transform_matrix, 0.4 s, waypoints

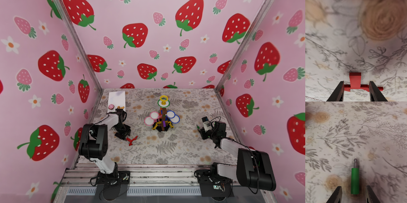R 298 -300 36, 67 20 -71, 31 -95 2, 36. L 246 251 27, -12 -22 -97, 86 -52 1, 39. Camera -118 62 886, 63 0 -78, -1 -100 -1
right matrix: 0.673 0.308 0.673 0.298 0.234 -0.951 0.202 -0.300 0.702 0.021 -0.712 0.036; gripper: 0.036
left matrix: 0.502 0.857 -0.119 0.246 0.829 -0.516 -0.218 0.251 -0.249 0.011 -0.969 0.027; gripper: 0.039

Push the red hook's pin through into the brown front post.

right matrix: 0.673 0.307 0.673 0.298 0.232 -0.952 0.202 -0.300 0.702 0.020 -0.712 0.036
left matrix: 0.490 0.862 -0.134 0.243 0.833 -0.508 -0.219 0.249 -0.257 -0.004 -0.966 0.014
